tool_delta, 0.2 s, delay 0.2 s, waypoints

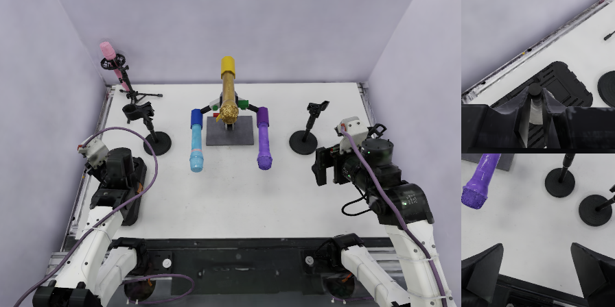R 259 668 366, -24 56 79, 96 0 29, 88. L -402 762 403, -74 33 59, 62 -1 78, 16. Camera 948, -1 86 51, 100 1 0

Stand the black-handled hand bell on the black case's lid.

R500500500500500500501 L495498501500499502535
